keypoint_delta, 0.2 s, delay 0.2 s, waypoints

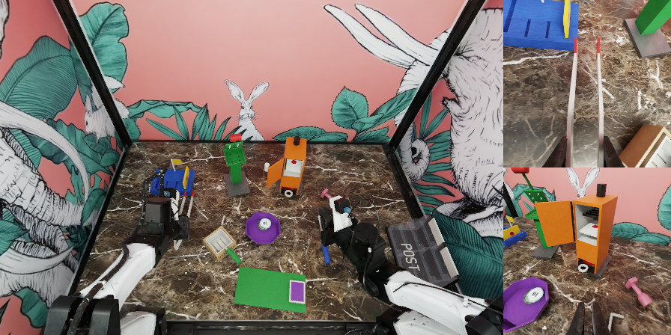R 223 723 432, -37 23 90, 93 0 38, 8. L -208 793 436, 12 73 67, 99 -14 -2, 32. Camera 887, 1 77 64, 100 -2 0

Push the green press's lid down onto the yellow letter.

R500500500500500500501500500 L482502516475506503483493503
